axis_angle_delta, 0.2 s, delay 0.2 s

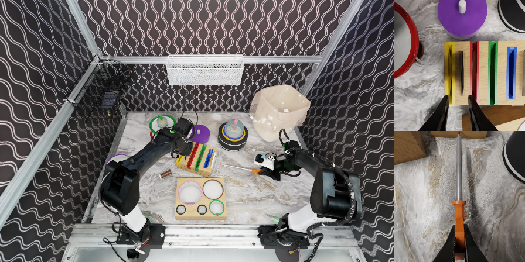R 271 -252 55, 16 58 -80, 96 -27 0, 10. L 350 129 133, 38 -11 -92, -30 -95 -2, 29. Camera -130 56 870, 63 1 -77, 1 -100 -1

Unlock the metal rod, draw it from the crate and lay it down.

right position: 0.0 0.1 0.2; rotation: 0.29 -0.94 -0.21 0.4; gripper: 0.0
left position: -1.0 -0.2 -0.4; rotation: 0.04 0.98 -0.21 3.3; gripper: 3.0
